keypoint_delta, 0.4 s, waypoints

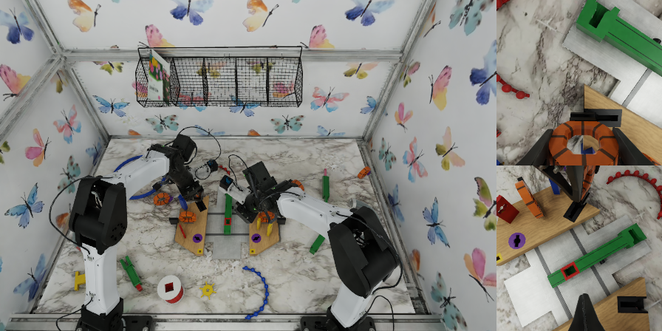R -32 769 448, -51 81 29, 49 -1 87, 0. L -182 806 535, 24 96 14, 50 0 -87, 58. Camera 883, 0 78 63, 100 0 0

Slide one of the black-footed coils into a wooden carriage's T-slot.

R500500500 L498504500480500535521500464
